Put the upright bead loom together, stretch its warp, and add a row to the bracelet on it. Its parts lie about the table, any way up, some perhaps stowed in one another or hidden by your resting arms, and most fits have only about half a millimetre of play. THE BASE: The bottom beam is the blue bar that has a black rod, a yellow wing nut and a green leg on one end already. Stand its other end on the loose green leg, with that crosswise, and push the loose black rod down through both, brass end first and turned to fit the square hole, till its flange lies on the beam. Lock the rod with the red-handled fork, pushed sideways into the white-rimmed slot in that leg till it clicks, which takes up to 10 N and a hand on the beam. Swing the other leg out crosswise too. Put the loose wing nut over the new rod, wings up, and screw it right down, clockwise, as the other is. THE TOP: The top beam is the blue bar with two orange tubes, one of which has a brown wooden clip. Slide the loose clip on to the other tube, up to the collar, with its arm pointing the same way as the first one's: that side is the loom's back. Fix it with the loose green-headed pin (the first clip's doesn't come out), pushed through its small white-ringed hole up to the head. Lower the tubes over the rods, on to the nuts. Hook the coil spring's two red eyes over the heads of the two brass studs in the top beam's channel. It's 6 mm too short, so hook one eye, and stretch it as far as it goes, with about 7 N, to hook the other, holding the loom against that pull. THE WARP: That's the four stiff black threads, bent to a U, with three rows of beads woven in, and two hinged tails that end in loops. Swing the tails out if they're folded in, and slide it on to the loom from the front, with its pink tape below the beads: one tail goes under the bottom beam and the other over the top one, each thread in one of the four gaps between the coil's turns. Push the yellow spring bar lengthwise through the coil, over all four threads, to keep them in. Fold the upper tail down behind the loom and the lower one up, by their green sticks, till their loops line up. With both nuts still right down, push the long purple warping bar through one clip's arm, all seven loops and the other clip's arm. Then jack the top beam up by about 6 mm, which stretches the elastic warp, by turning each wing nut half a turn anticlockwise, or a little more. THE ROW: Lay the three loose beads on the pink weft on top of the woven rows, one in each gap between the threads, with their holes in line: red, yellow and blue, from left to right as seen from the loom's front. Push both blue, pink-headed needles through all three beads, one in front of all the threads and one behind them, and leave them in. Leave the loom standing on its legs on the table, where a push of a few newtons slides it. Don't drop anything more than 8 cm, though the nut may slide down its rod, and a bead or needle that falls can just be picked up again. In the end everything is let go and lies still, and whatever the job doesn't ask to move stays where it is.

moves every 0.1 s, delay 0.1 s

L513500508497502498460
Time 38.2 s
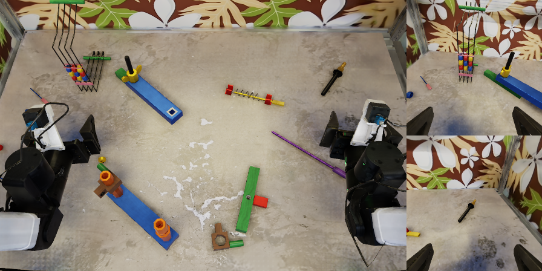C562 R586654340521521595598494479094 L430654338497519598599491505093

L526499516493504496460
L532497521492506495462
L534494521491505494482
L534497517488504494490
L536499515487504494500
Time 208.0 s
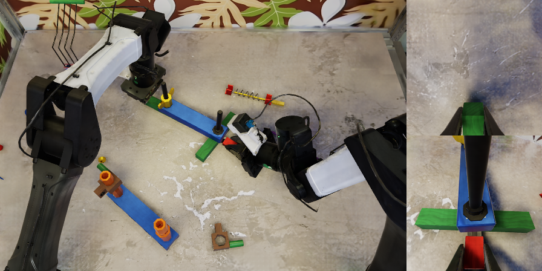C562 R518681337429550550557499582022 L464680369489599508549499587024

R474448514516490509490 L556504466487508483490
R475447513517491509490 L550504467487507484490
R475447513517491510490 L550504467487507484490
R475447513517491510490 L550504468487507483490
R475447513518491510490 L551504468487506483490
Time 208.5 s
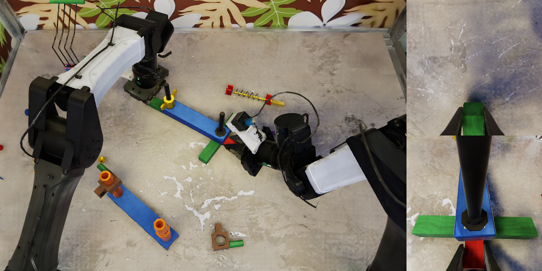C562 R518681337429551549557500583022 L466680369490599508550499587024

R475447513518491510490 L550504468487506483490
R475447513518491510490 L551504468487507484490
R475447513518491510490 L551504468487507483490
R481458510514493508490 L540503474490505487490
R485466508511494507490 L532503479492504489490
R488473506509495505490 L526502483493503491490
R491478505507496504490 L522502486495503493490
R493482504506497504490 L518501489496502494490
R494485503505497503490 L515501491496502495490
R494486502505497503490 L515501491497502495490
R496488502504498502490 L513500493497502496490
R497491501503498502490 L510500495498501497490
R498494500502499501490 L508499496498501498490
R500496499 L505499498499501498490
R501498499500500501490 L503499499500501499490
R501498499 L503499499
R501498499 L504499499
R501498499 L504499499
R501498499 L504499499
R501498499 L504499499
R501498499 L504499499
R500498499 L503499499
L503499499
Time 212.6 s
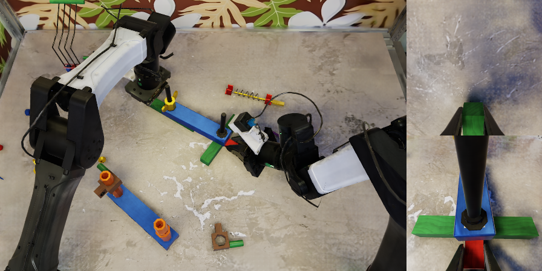C562 R519681336428551546554502584022 L467681368490599507556500583024

R500499502502492499490 L503498501499520500490
R500499502502492499490 L504498502499521500490
R499499502502493499490 L505498502499521500490
R499500503501493499490 L505498503500521499490
R499500503501493499490 L505499503500520499490
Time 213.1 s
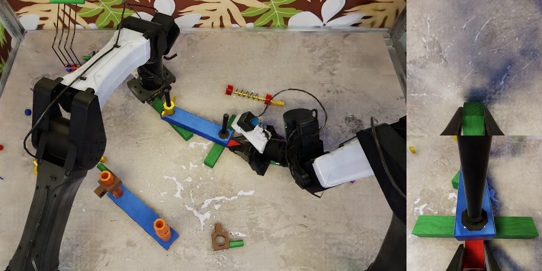C562 R520681336424551540547502588022 L469680368491599508575501566024

R499500503502493500490 L506499504500520499490
R499500503502493500490 L506499503500520499490
R499500503502493500490 L507499504500520499490
R499501504502493500490 L507499504500520499490
R499501504502494500490 L507499505501520499490
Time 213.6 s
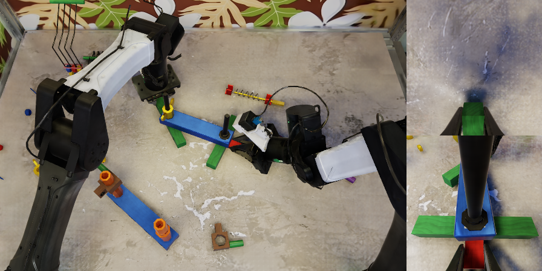C562 R521680335422551535542502591022 L473680368493599509590502544024

R499502504501494500490 L507502503500519499490
R499503503501494500490 L507503503500519498490
R499503504501494500490 L508502503500519498490
R499503504502494500490 L508502503501519498490
R499504504501494500490 L508502503501519499490
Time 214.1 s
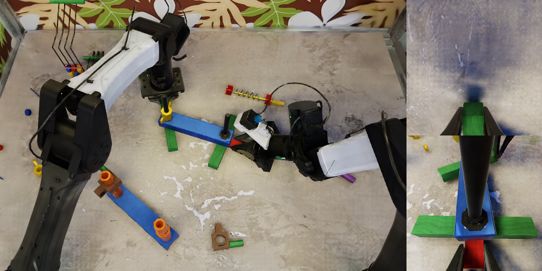C562 R521680336420551531537502593022 L476680367496599510598502519024

R499504503501494500490 L508502503501519499490
R498504503501494500490 L507503501501519499490
R498504503501493500490 L507503501501519499490
R498504503501493500490 L506503501501517499490
R498503503502493501490 L505501501501516499490
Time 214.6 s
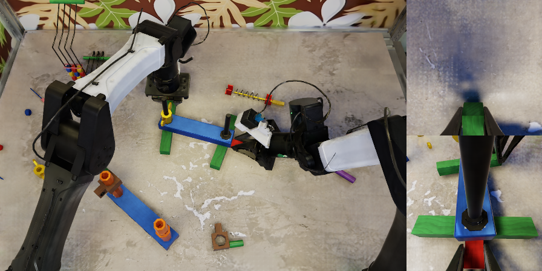C562 R522680336419552527533502594022 L481680365499600509600502492024

R497502502502494501490 L503500502501513499490
R497503502502494501490 L502501501501512499490
R497503502501494501490 L502501501502512499490
R497503502501494501490 L501501501502511499490
R497502502502496501490 L499499502502507500490
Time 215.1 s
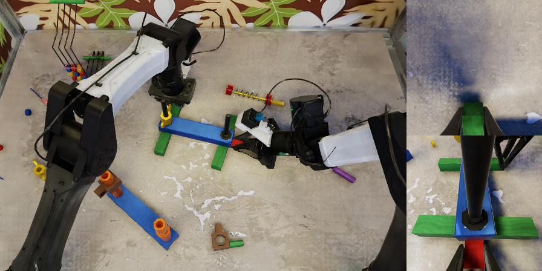C562 R522681336418552523529502596022 L484681365502600509597500474024

R498500502 L498499501501504500490
R499500502 L497499499
R499500503 L497499499
R499500503 L496499499
R499500503 L496499499
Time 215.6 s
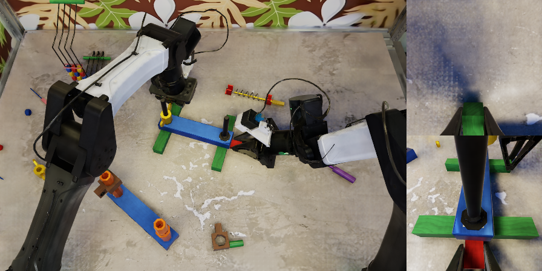C562 R521681336417551521526501597022 L485681365503599511595500470024

R500500503 L497499499
R500500503 L497499499
R500500503 L497499499
R500500503 L497499499
R500500503 L497499499
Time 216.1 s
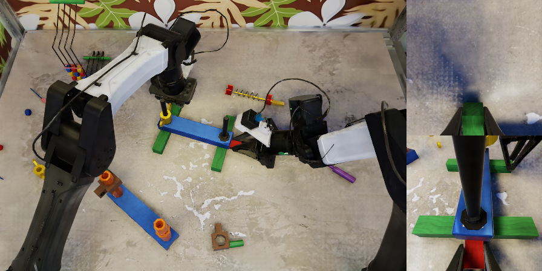C562 R521681336416551521525502597022 L485681365503599511595500470024

R500500503 L498499499
R501500503 L498500499
R501500503 L498500499
R501500503 L498500499
R501500503 L498500499
R501500503
R502500503
R502500503
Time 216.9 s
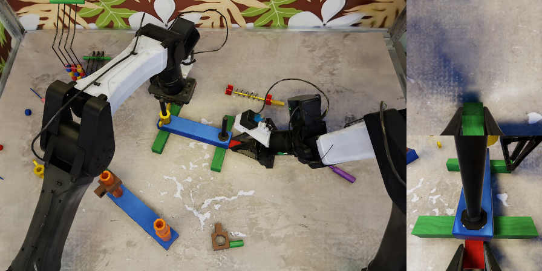C562 R521681336416551521525501597022 L484681365503599511595500470024

R502500503
R502500503
R502500503
R502500502
R501500502
hold
R501499501 L498500499499499500490
R502500501499501500490 L497500499499497500490
L496500499499496500490
R501500501 L495500499499495500490
L496500499499495500490
L497500500500496500490
L497500500
L498500500
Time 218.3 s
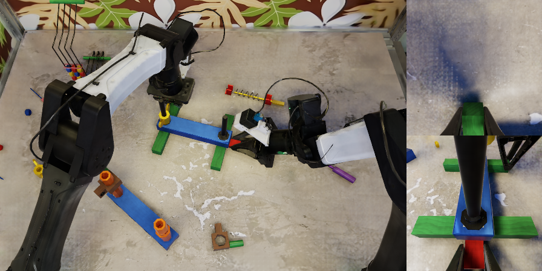C562 R521681336417551522526501597022 L483681365503599511596500473024

hold
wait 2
R501501498
R501501498
R501501498
R501501498
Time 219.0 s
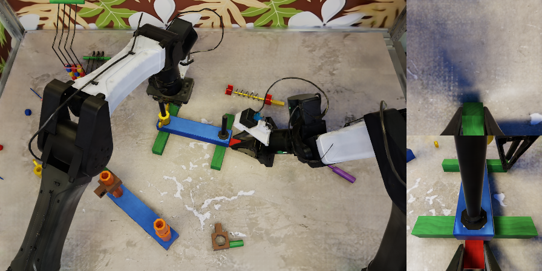C562 R521681337417551522526500597022 L483681365503599511597500474024

R500501498
R500501498
R500501497
R500501497
R500501498
R500501498
R500501497
R500501498
R500501498
R500501498
R500501498
R500501498
R500501498
R500501498
R500501498499500501514 L500500500500500500514
R500501498499500500513 L500500500500500500513
R500501498500500500512 L500500501500500500512
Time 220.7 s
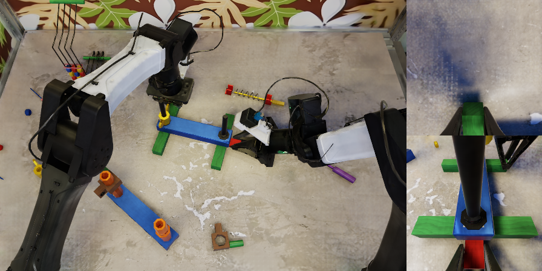C562 R521681337417551522527501596028 L483681364503600509597500474030

R498502496 L501502507
R497502495 L501504510504499500500
R498503495 L501505511504498500500
R498503495 L500505510503499500500
R499503495 L500505508
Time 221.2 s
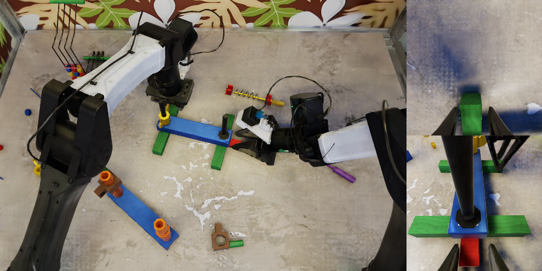C562 R522680338417550524527500596033 L483680363503600508596499473036

R499502495 L499505506
R499502495 L499505504
R499503496 L499505503
R500502496 L499506501
R501502498 L498507500
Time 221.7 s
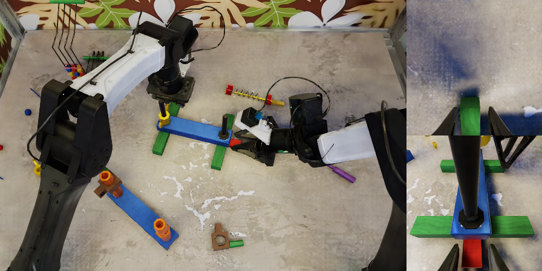C562 R521680337417551523527500596033 L484679365504599511596499473036

R501501498 L497508497
L498507497
L498504497
L499503497
L499501498
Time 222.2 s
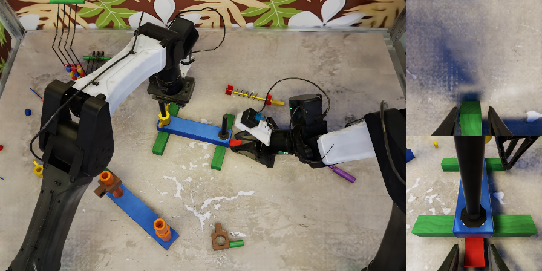C562 R521681337417551522527501596033 L484680365503599510596500473036

L499501498
L499501498
L499501498
L499501498
L499501498
L499501498
hold
R502498500 L500486500501499500500
R505497500 L500470501
R506496500 L501461503503499499500
R507493500 L500450508505498498500
